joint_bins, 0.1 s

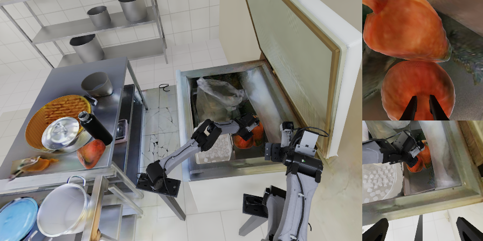R joints -13 36 44 -60 -12 -15, 193 -253 529, 63 8 -77, 12 -99 0, 92. L joints -41 180 144 -25 0 2, 477 -167 158, 36 -31 -88, -69 -72 -3, 18. Camera -220 -49 1243, 55 25 -80, 24 -96 -14

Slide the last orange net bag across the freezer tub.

128 128 128 128 128 128 255 128 129 128 127 128 128 0
